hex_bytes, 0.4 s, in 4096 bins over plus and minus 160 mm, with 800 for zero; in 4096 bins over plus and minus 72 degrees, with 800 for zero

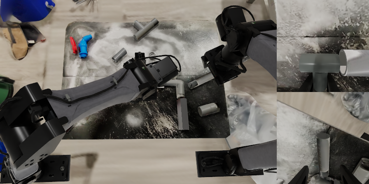R 256 653 239, -1 100 0, 44 0 -90, 57. L 15 694 185, -1 99 17, 100 1 1, 22. Camera 712, 2 97 26, 100 -2 0

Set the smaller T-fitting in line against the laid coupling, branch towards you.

7FE7FA9607FC7FF80363B80580D7D48017FC80B96F
